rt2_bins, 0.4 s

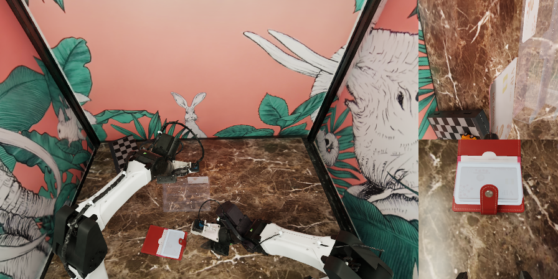R 188 3 86, 12 68 -72, 98 -18 0, 39. L 420 130 186, 52 -2 -85, -85 -1 -52, 0. Camera -91 -18 893, 69 0 -73, -2 -100 -2

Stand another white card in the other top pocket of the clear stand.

0 128 128 128 128 128 128 147 128 128 128 128 129 127 255
